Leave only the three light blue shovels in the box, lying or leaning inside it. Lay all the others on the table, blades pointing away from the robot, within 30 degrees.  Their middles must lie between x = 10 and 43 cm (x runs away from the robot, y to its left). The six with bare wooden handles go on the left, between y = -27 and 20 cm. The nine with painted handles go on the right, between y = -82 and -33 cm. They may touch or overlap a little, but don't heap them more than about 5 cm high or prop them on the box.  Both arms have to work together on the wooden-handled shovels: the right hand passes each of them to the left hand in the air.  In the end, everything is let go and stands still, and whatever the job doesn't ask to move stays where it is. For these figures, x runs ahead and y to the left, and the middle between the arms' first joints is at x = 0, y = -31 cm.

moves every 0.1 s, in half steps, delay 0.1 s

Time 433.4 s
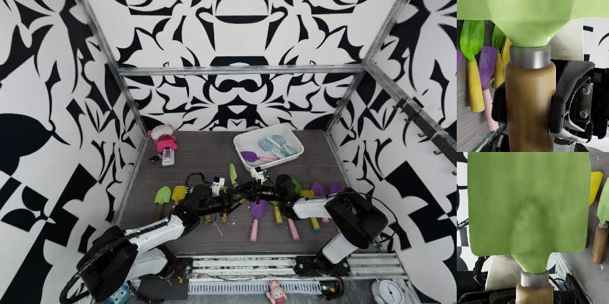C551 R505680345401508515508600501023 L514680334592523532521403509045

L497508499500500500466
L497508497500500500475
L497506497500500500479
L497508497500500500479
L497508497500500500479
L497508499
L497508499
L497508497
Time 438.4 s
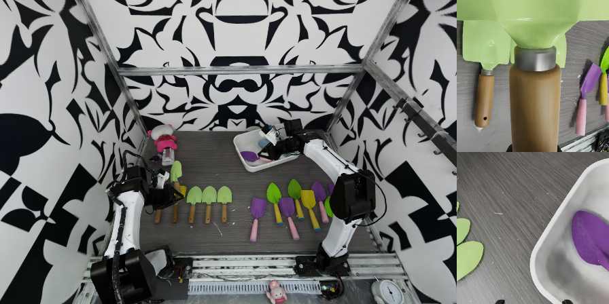C551 R537678392434570528555519581039 L448684336553579530580441513022

R573564546512450429500 L339532443467530574490
R575566545507450431500 L337534448466528572490
R570564534499458444500 L339546453468526565490
R564562520490466454500 L342554461469524558490
R549558498484476468500 L374574473479520540490
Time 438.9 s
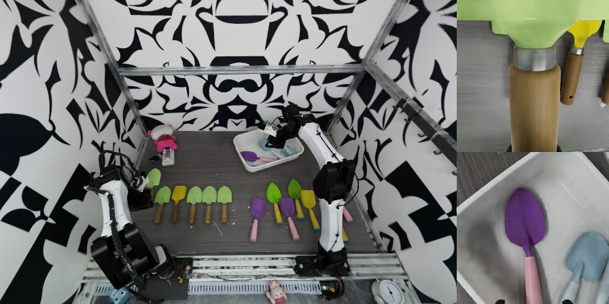C551 R547681409457585530535484593039 L416691330514598512599485507022

R535552489480484480500 L407590482485514524490
R520548476477490488500 L450592485490510511490
R513546475480494494500 L470584492493508503490
R508544474481496496500 L483566497
R505542478481498497500 L488556499
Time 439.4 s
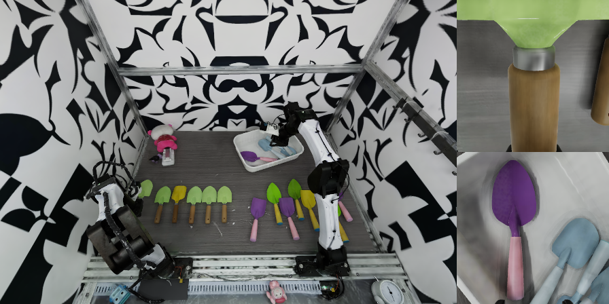C551 R552683411464589527526482595039 L400708327500600504600500501022

R506538480481498497500 L497544497
R506538480481498497500 L502538495
R504538481483498497500 L505526491496498495490
R505538482484500498500 L507518490495498494490
R505540482484500498500 L510512487495498494490
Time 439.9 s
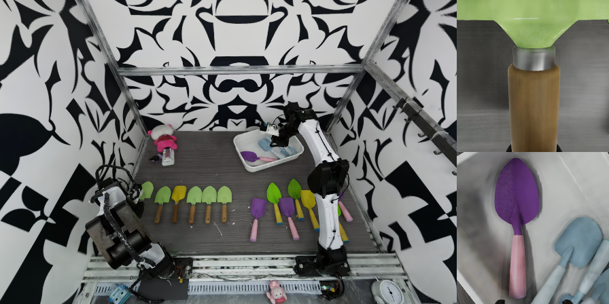C551 R552683411464589527525482595039 L399714328497600506600503499022

R505540482484500498500 L511512486492498492490
R503534483484500498500 L512512484492498492490
R504530485487500499500 L512510484491498491490
R504528485487498499500 L514510483491498491490
R502530486487498499500 L516510482491498491490
R504530485487500499500 L514510483491496491490
R502528486487500499500 L514510483491496491490
R502530486487500499500 L514510483491496491490
R502530486487500499500 L514510483491498491490
R504530485487498499500 L514510483491498491490
R502530486487498499500 L512508484492498492490
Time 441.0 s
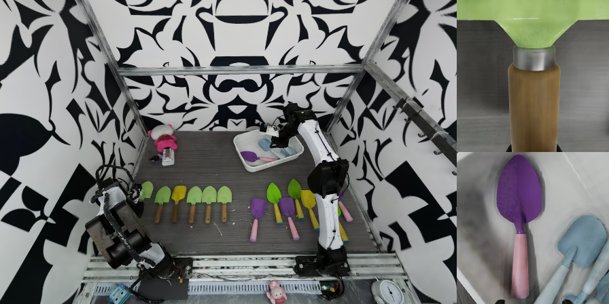C551 R552685410464590525525483595039 L398714329497600507600503499022

R502528486487500499500 L513508485494498492490
R502528486487500499500 L513508485494498492490
R502530486487500499500 L513508485494498492490
R502530486487498499500 L511506486494498492490
R502530486487498499500 L511506486494498492490
R502530486487498499500 L512506488494498492490
R502530486487500499500 L512504488495498494490
R502530486487500499500 L513504490495498494490
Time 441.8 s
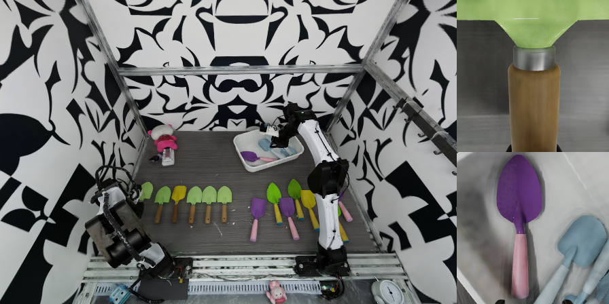C551 R553685410464590525525483595039 L398715328497600506600503500022

R502528486487500499500 L513504490495498494490
R502528486487500499500 L513504490495498494490
R502528486487500499500 L513504490495500494490
R500548489484500494500 L513512490495500494490
R497566493483500490500 L513520490495500494490
R494590496479500483500 L513532490495498494490
R491602500479502478500 L510540493496498495490
R486594498481500478500 L505538498
R485594496485502481500 L503524501
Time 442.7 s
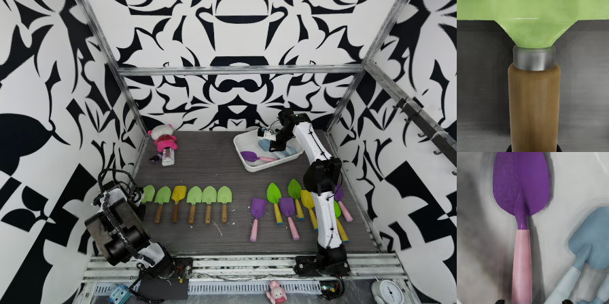C551 R552698412472594518524489596039 L400720326500600503600500500022

R488588497486502484500 L502510504
R492582497488504488500 L502504504
R496568500490504491500 L504502500
R494564496491502495500 L505502498
R491558495492502497500 L507502497
